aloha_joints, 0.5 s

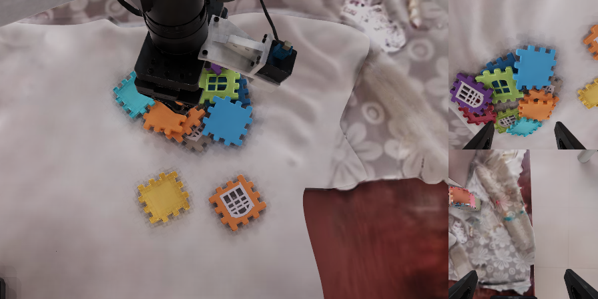R joints -12 76 98 -85 -7 -11, 270 -438 310, 45 2 -89, 1 -100 -2, 95. L joints -56 122 99 -71 1 56, 217 73 66, -5 5 -100, -93 37 7, 66. Camera -118 13 711, 36 4 -93, -11 -99 -9
[-0.975, 2.135, 1.726, -1.234, 0.019, 0.971, 0.70, -0.213, 1.333, 1.704, -1.485, -0.121, -0.200, 1.00]

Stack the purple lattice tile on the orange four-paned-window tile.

[-0.909, 2.369, 2.114, -1.425, 0.014, 1.448, 0.71, -0.213, 1.333, 1.704, -1.485, -0.121, -0.200, 1.00]
